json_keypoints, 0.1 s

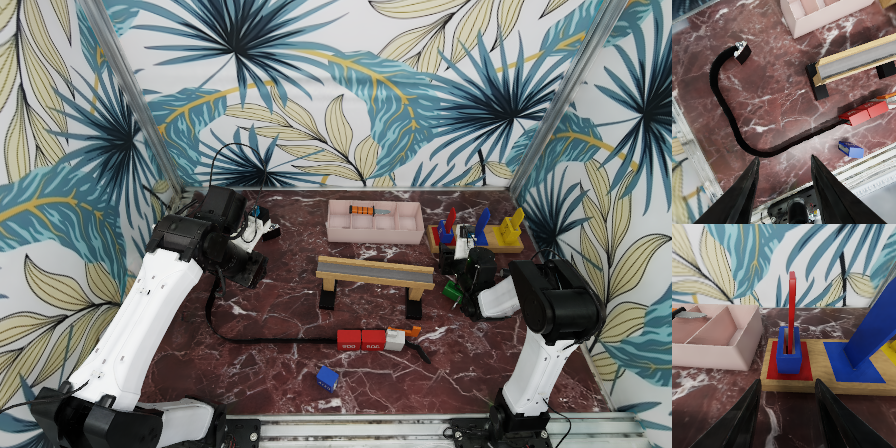R 457 -286 65, 95 3 -32, 3 -100 0, 52. L 268 221 246, 36 -16 -92, -43 -90 -1, 52. Camera -116 55 865, 63 -1 -77, -1 -100 1
{"right": {"points": [343.9, -290.0, 103.8, 456.1, -250.1, 64.9, 458.7, -322.3, 65.0]}, "left": {"points": [225.3, 240.7, 356.6, 252.6, 188.5, 246.1, 283.6, 253.5, 246.5]}}

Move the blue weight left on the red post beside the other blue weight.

{"right": {"points": [345.7, -290.9, 101.7, 460.6, -253.6, 68.2, 461.2, -326.0, 68.0]}, "left": {"points": [225.2, 240.8, 356.5, 252.5, 188.7, 246.0, 283.5, 253.5, 246.4]}}
